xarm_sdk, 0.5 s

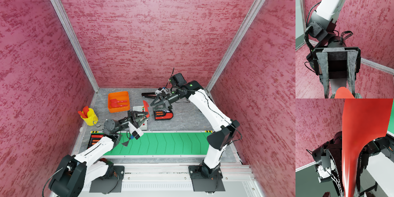R 264 26 358, -28 88 -38, -12 -42 -90, 34. L 220 65 343, 24 -93 30, -16 -34 -93, 19. Camera -120 67 892, 64 -1 -77, -1 -100 1
right.set_servo_cartesian([263.7, 26.3, 358.3, -112.8, 13.0, 12.0])
right.set_gripper_position(314)
left.set_servo_cartesian([220.4, 64.6, 342.9, -72.3, -13.2, -169.8])
left.set_gripper_position(172)

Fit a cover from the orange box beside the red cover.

right.set_servo_cartesian([271.2, 50.9, 341.4, -113.0, 13.6, 10.1])
right.set_gripper_position(317)
left.set_servo_cartesian([220.8, 64.4, 342.4, -72.4, -13.3, -169.8])
left.set_gripper_position(0)
